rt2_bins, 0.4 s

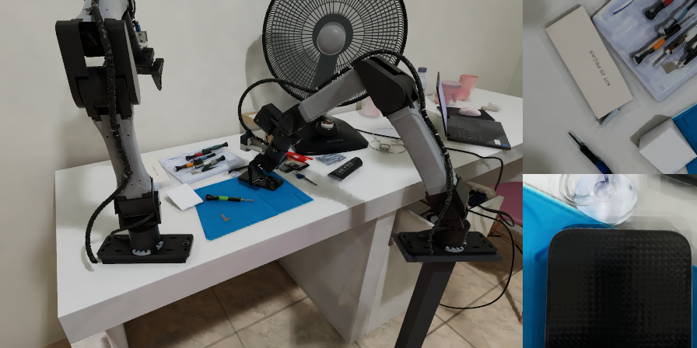R 317 81 24, 26 41 -88, 84 -54 -1, 93. L 273 388 315, 46 1 -89, 0 -100 -2, 93. Camera -557 98 514, 88 -2 -48, -2 -100 1

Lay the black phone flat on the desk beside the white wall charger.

0 129 128 126 128 128 128 0 128 128 128 128 128 128 0
